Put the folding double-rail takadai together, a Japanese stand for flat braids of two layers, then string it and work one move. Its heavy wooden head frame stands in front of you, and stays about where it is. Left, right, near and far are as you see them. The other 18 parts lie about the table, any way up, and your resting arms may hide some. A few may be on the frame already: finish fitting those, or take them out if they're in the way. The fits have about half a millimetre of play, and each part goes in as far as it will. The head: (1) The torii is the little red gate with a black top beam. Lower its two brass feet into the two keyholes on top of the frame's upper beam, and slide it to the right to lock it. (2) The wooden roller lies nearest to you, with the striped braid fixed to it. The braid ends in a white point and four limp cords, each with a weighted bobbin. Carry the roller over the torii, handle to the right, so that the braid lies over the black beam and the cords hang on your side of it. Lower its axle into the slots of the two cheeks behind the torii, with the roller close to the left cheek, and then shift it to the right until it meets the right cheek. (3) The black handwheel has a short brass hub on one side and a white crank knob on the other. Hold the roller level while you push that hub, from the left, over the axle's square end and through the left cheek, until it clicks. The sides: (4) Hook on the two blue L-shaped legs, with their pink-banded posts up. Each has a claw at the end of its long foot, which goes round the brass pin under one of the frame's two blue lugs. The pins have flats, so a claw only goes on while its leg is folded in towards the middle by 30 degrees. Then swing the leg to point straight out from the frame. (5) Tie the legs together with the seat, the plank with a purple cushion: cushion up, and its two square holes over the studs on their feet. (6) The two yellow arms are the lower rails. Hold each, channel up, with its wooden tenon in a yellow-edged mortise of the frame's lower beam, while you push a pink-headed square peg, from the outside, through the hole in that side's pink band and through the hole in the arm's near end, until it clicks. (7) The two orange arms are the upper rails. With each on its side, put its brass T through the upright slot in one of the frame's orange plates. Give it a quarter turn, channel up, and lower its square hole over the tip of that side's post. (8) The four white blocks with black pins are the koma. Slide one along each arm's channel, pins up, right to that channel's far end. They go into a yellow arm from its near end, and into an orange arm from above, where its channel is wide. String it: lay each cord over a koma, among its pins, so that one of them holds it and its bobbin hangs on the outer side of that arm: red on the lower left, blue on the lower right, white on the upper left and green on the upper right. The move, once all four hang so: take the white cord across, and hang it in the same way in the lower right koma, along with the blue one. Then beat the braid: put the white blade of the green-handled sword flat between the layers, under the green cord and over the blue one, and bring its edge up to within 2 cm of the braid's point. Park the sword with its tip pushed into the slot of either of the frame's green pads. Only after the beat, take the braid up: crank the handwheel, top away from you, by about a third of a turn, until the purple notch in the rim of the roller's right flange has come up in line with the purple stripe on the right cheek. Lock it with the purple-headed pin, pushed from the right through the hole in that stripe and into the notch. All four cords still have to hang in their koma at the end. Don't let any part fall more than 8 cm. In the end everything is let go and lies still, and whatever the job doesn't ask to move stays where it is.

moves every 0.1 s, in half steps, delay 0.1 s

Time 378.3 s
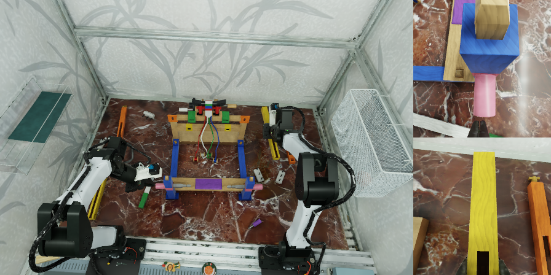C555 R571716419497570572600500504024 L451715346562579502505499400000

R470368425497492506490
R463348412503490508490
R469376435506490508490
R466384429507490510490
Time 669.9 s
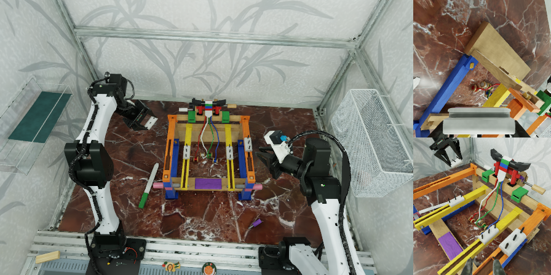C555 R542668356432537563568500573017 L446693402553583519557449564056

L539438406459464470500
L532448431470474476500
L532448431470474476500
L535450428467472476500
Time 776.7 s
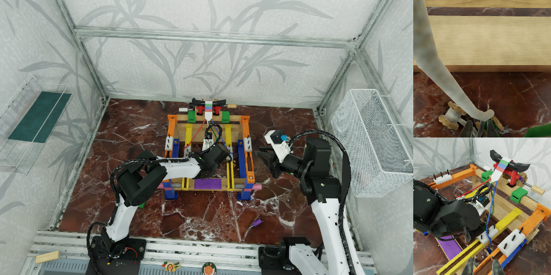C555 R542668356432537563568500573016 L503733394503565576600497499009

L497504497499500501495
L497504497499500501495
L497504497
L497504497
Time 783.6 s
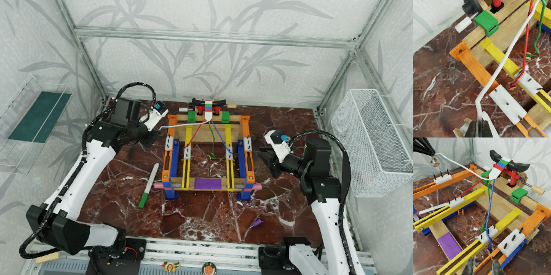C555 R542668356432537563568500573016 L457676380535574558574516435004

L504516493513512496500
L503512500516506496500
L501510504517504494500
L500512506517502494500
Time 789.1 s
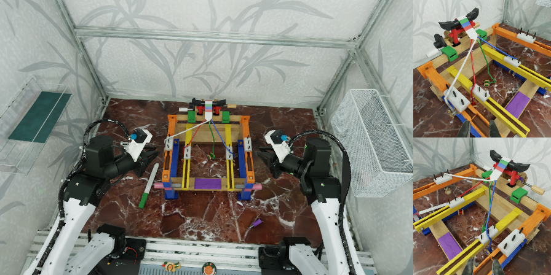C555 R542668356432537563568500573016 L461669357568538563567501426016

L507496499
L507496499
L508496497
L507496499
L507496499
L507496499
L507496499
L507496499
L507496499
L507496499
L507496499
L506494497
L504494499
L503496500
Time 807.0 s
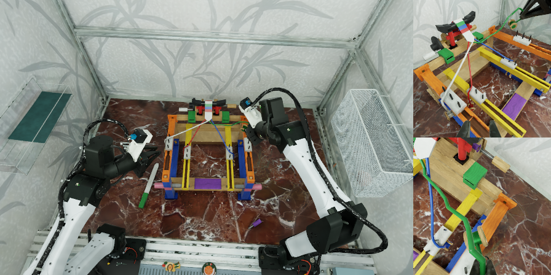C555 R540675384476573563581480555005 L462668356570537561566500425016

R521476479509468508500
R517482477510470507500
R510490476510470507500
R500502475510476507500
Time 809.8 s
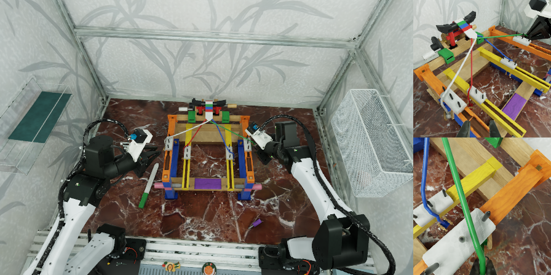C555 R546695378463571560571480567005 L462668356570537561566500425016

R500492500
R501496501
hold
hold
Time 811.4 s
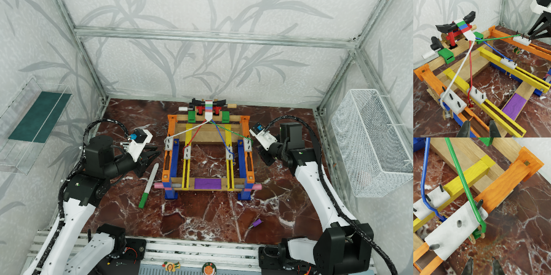C555 R551691374467570563574479564016 L462668356570537561566500425016

R493428445506486517500
R469432444509480531500
R452442444510476541500
R442448445510474547500
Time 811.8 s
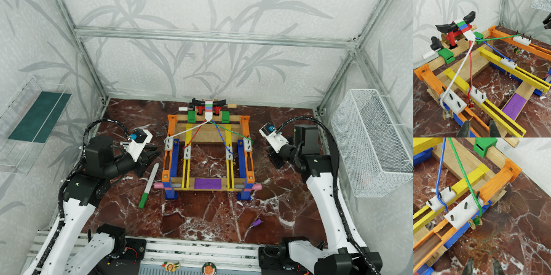C555 R553679367460563567575480564016 L462668356570537561566500425016

R439454451510476549500
R439452456512476551500
R445448468513478547500
R450448476513480541500
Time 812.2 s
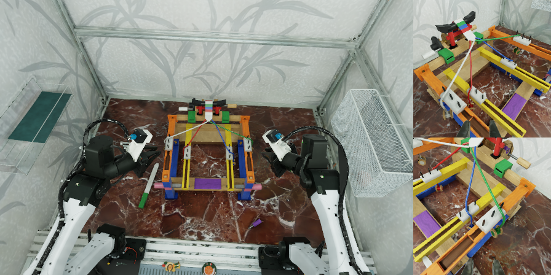C555 R547675359444550566573492568016 L462668356570537561566500425016

R459456485510482532500
R465464490509484525500
R472472494506488520500
R476476496504488516500
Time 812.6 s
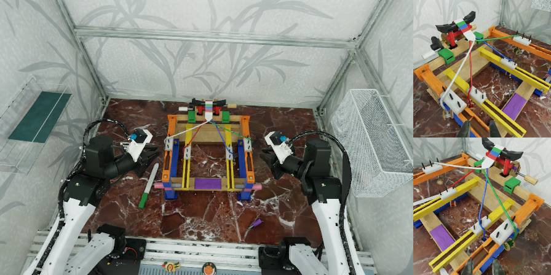C555 R544670357437541566572497570016 L462668356570537561566500425016

R480482497503490511500
R480484497504490510500
R482486499504490507500
R482486499504490507500
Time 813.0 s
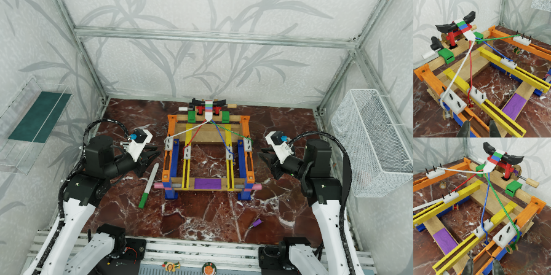C555 R544670356436540566572499570016 L462668356570537561566500425016

R483486500504490507500
R483486500504490507500
R483486500503490506500
R483488500503490506500
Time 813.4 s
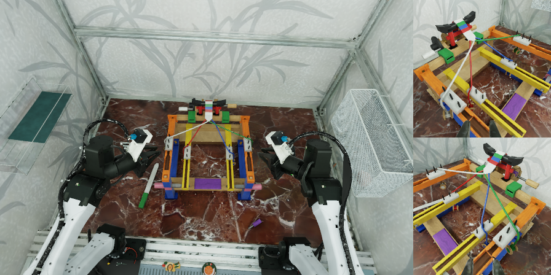C555 R544670356436540566571498570016 L462668356570537561566500425016

R483488500503490506500
R483488500503490506500
R483488500503490506500
R483488500503490506500
R486490500503492506500
R490490501501494504500
R493492499
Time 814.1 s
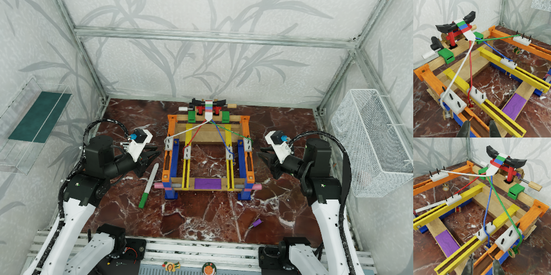C555 R543669356434538565570499572016 L462668356570537561566500425016

R494494500
R497494500
R497494500
R497494500
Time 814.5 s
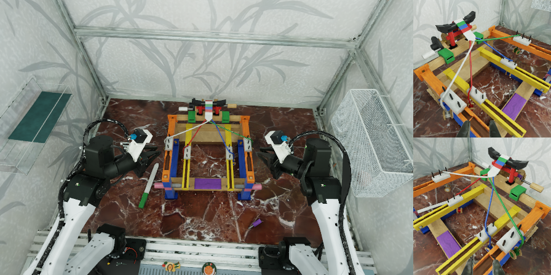C555 R542669356433538564569500572016 L462668356570537561566500425016

R497494500
R497494500
R497494500
R497494500
R497494500
R499494501
R497494500 L490522516500506500506
R497494500 L478544531500512500506
R497494500 L478550534500514500500
R497492500 L482566535499522501500
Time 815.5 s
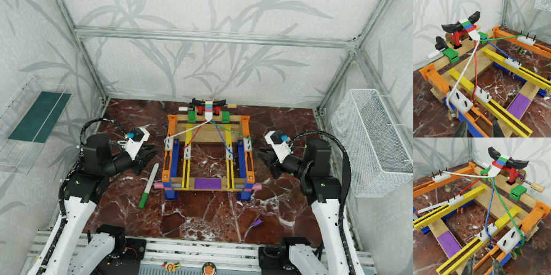C555 R542669356433538564569500572016 L457672361569537562567499426021

R497494500 L486564531503530500500
R499494501 L482562533507530499500
R499494501 L480566531507532499500
R499494501 L482564530508534497500
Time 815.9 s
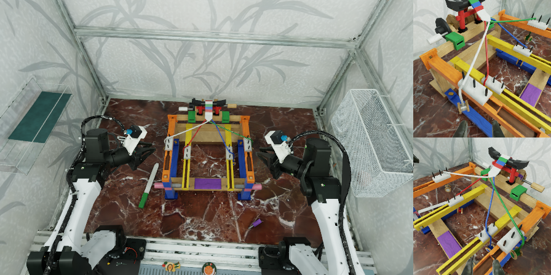C555 R542669356433538564569500572016 L453683369574540554560497420021

R497494500 L489552523508530497500
R497492500 L486550523508528497500
R497492500 L489540520508528497500
R500494500 L490530516508524497500
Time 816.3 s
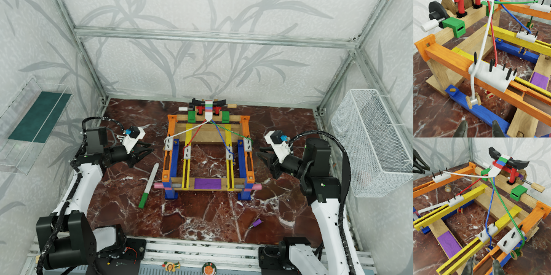C555 R542669356433538564569500573016 L449693375579540546552497414021

R500494500 L503524514507520496500
R500494500 L516518507506516494500
R500494500 L518516507503514494500
R500494500 L521514507501510496500
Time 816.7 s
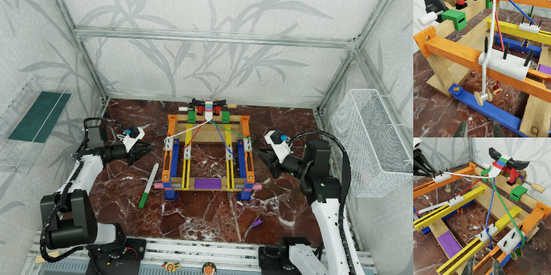C555 R542669356433538564569500573016 L448698379581539543547500412021

R500494500 L525510503500510494500
R500496500 L527506501500508494500
L524510501497504494500
L517512497491502494500
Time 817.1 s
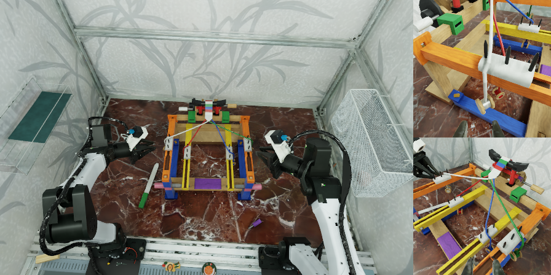C555 R542668356433537564569500573016 L451697381583537542544504410021

L516518496490502496500
L516526496487500496500
L514528494487500496500
L511526494489500497500
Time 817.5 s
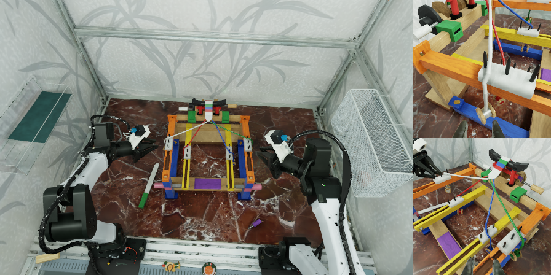C555 R542668356433537564569500573016 L454697381584536541543504410021

L504526493487498499500
L503526492487498499500
L504526490487500499500
L503526489487500499500
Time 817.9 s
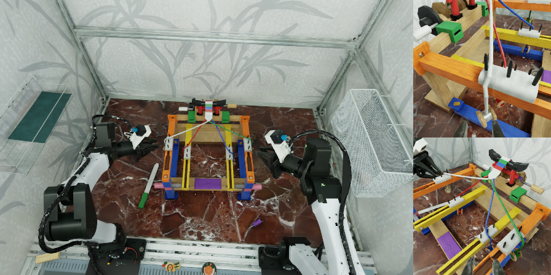C555 R542668356433537564569500573016 L454697382584535542543505410021

L503526489487500499500
L503526489487500499500
L503526489487500499500
L503526489487500499500
L503526489487500499500
L503522489489500497500
L503516492490500499500
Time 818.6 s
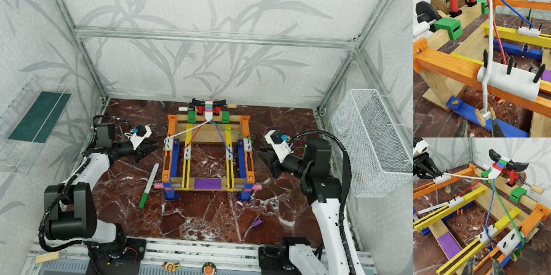C555 R542668356433537564569500573016 L454699381584536541543502410021

L503508494494500500500
L501504496
L501504496
L501504496
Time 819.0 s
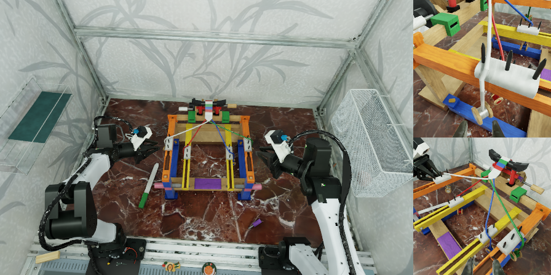C555 R542668356433537564569500573016 L454700381584537540543501410021

L501502496
L501502496
L499502496
L499502496
L499502496
L500502494
L500502494
L500502497
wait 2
L511508503
L521512507
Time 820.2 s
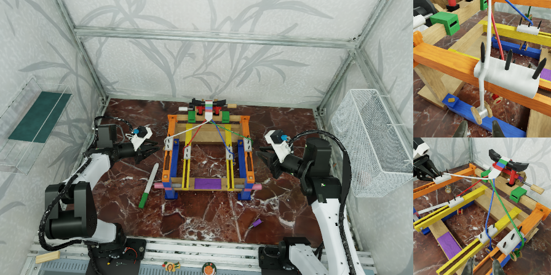C555 R542668356433537564569500573016 L454700381584537540543500410021

L524514510
L521512513
L516506515
L514504517
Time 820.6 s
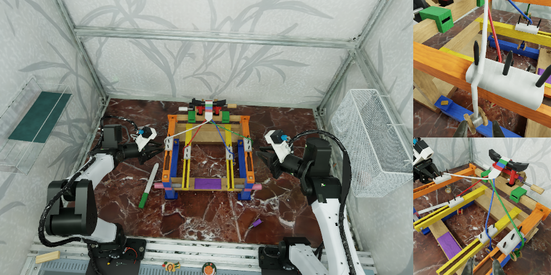C555 R542668356433537564569500573016 L459703381584538538542498409021

L511502514
L511502514
L511502514
L514502514
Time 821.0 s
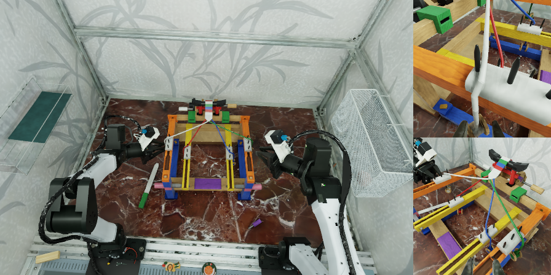C555 R542668356433537564569500573016 L461703383584538539542498409021

L510502513
L507500510
L501498507
L500498506504500499495
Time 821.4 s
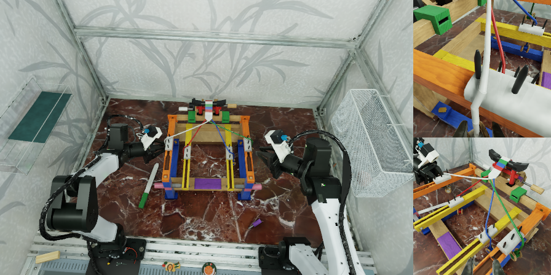C555 R542668356433537564569500573016 L462704383584538539543498410021

L500498506504500499495
L500498506504500499494
L500496506504500499494
L501496504504500499494
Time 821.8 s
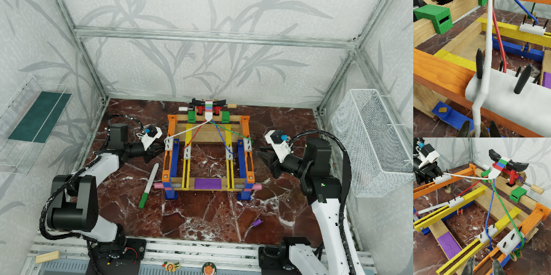C555 R542668356433537564569500573016 L462704384584538539543498410013

L500496503504500499495
L500496503504500499495
L500496503504500499495
L500496503504500499495
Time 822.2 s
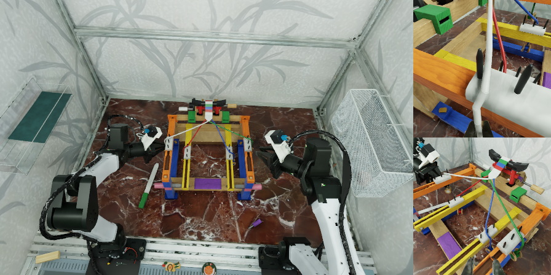C555 R542668356433537564569500573016 L462704384584538539543498410005

L500496503
L500496503
L500496503504500499507
L500496503
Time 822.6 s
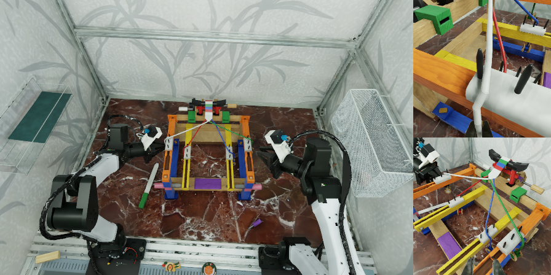C555 R542668356433537564569500573016 L462704384584537539543498410005

L500496503
L500496503
L500496503
L501496501
L501496501
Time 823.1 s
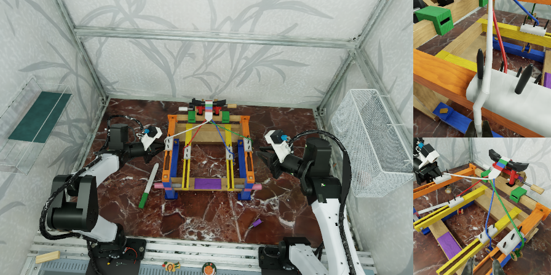C555 R542668356433537564569500573016 L462704384584537540543499410005

hold
hold
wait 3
L489492494500500500508
L476484487
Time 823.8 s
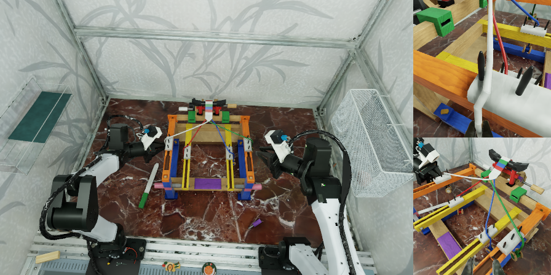C555 R542668356433537564569500573016 L462704384584537540543499410005

L470466482497500503500
L469448478497500506500
L479426479494498511500
L487414482493496516500
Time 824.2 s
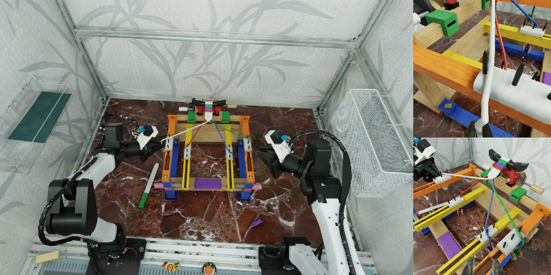C555 R542668356433537564569500573016 L458699383583538540544499410005

L493408479489492520500
L496410476486486523500
L501416467480480526500
L507418462476474524500
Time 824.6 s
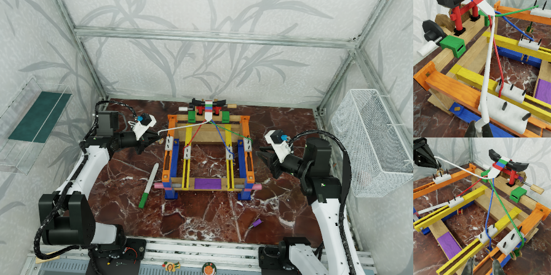C555 R542668356433537564569500573016 L459683382578545543547502412005

L521440448470466519500
L534462438468462513500
L524486445472464509500
L522494452473462504500
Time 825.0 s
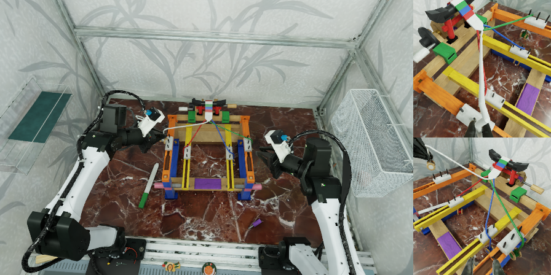C555 R542668356433537564569500573016 L467675373571555544555495417005

L527496456475458503500
L524498462479464502500
L532502459479462499500
L532506465476458499500
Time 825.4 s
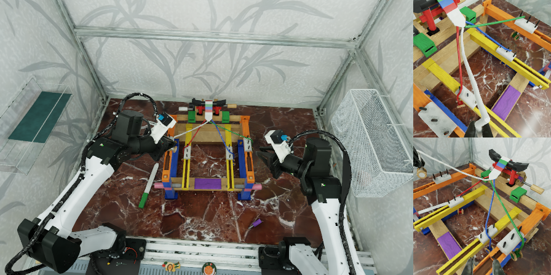C555 R542668356433537564569500573016 L474674366565560546565487425005

L530508470480462500500
L535510476482462499500
L538512484480458497500
L534510491483462497500
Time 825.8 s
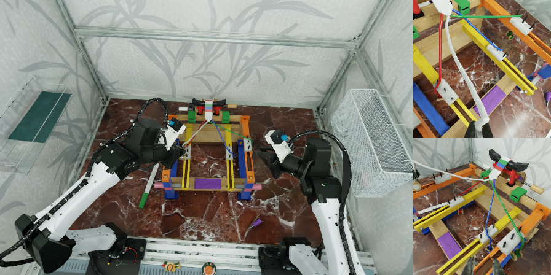C555 R542668356433537564569500573016 L484677359561565546573478435005

L542510494484462496500
L548502497487460493500
L544490501491464492500
L555486504491466489500
